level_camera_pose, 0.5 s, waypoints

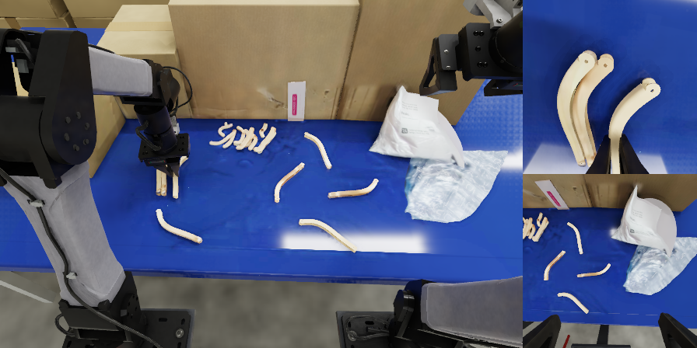R 279 252 344, -2 89 46, 100 3 -1, 92. L -209 541 417, 0 100 -4, 99 0 13, 9. Camera 562, 0 80 60, 100 1 0
R570563336498589546600503499092 L448635354500600496599500513009

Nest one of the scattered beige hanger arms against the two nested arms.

L447635356499600498599501515000
